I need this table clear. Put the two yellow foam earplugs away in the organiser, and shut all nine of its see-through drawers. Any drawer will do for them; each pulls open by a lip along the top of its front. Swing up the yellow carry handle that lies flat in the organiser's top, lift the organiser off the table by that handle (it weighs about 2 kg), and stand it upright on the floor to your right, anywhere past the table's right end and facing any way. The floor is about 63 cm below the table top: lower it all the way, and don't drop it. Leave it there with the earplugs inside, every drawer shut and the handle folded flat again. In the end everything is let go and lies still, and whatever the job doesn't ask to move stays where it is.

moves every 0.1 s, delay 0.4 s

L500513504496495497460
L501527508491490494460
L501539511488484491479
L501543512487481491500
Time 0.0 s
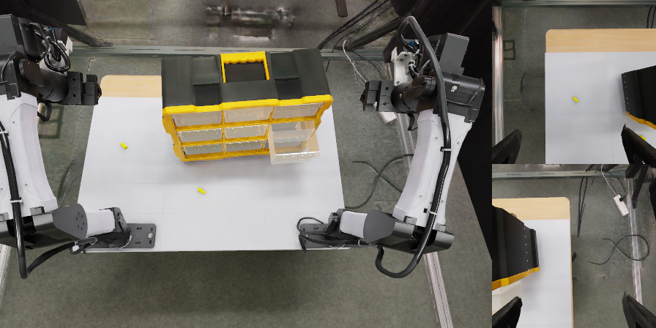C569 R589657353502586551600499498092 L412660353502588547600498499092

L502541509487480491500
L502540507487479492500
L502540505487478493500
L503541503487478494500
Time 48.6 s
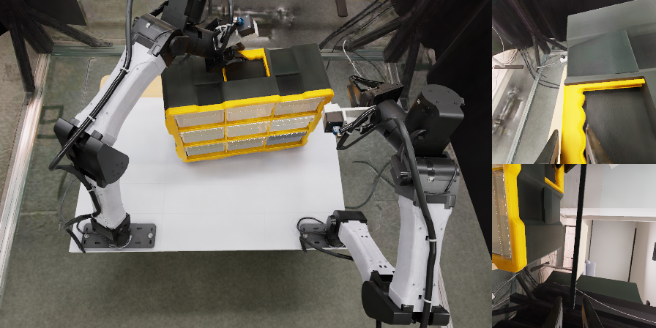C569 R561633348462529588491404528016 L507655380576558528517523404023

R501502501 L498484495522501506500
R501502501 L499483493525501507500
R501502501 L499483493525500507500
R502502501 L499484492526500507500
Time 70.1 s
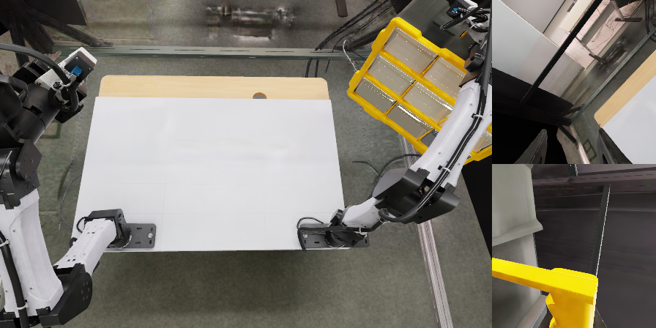C569 R647623380559532575521405524020 L426624346513532594562571467045

R533545493493502506490
R527548498493500506490
R527553495492500507490
R527555492492501508490
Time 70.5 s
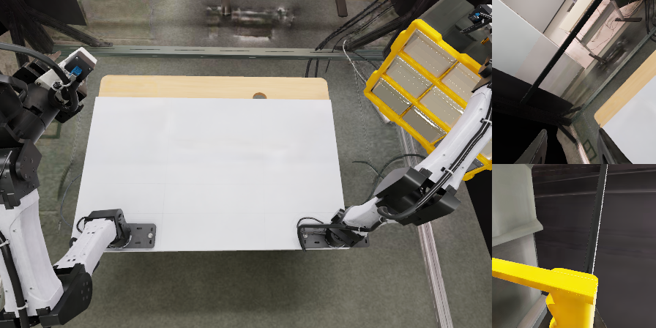C569 R657621373566529570521404519020 L426624346513532594562571467045

R528555487493502508490
R521549491493500507490
R520547489494500506490
R519546486495500506490
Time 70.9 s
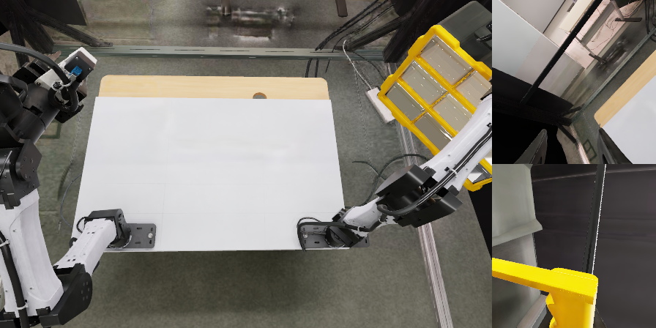C569 R666623367572527564522404517020 L426624346513532594562571467045

R521549482496502506490
R514545486495500506490
R511545484495500507490
R511543482496501505490
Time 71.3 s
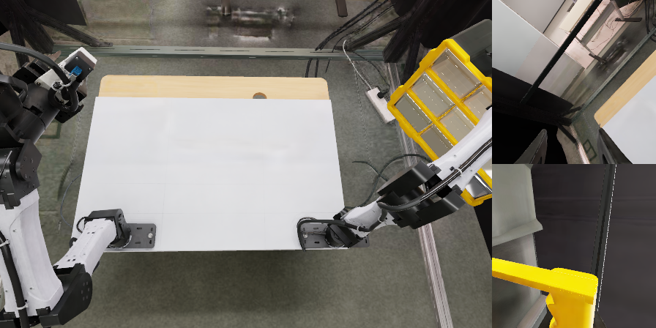C569 R676631359577530556525405517020 L426624346513532594562571467045

R513544478497502505490
R507541483497500505490
R505542481497500506490
R504541480498501504490
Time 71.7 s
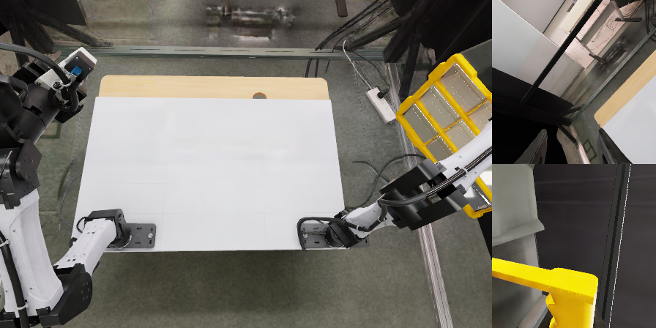C569 R684639352581533549529405516020 L426624346513532594562571467045

R505542477498501504490
R500538482498500505490
R500538481498500505490
R501537479499501503490
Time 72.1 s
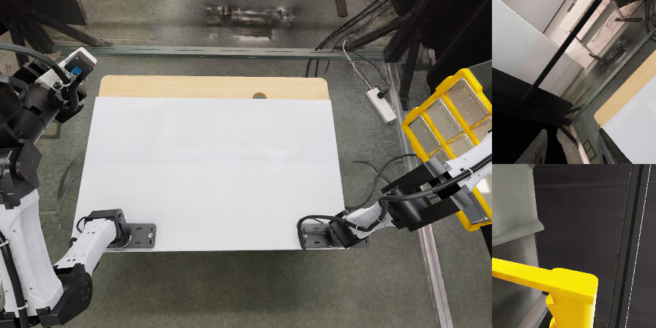C569 R691647344584534542531406514020 L426624346513532594562571467045

R502540476499502503490
R498538481498500505490
R498541480498501506490
R499542479499501505490
